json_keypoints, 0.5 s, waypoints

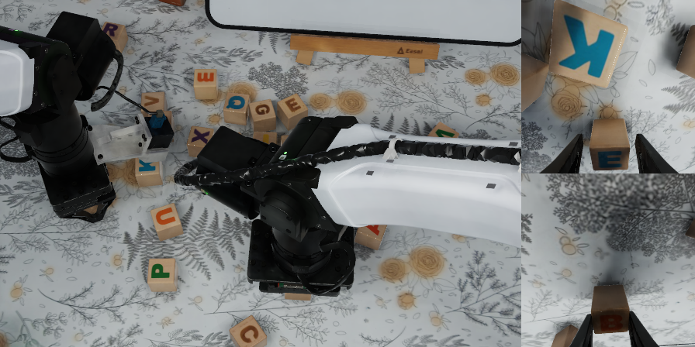R 156 -13 33, -1 0 -100, 0 -100 0, 34. L 252 241 23, -2 0 -100, -89 -46 1, 51. Camera -99 -1 724, 49 5 -87, 7 -100 -2
{"right": {"points": [156.9, -13.5, 152.6, 155.7, 13.3, 32.7, 155.6, -40.2, 32.6]}, "left": {"points": [253.8, 240.7, 142.5, 220.4, 225.1, 23.0, 283.2, 257.5, 22.1]}}

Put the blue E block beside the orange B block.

{"right": {"points": [156.6, -13.9, 173.1, 155.2, 18.9, 52.7, 155.1, -49.1, 53.4]}, "left": {"points": [253.7, 240.8, 142.5, 235.0, 232.6, 22.8, 268.6, 250.0, 22.3]}}
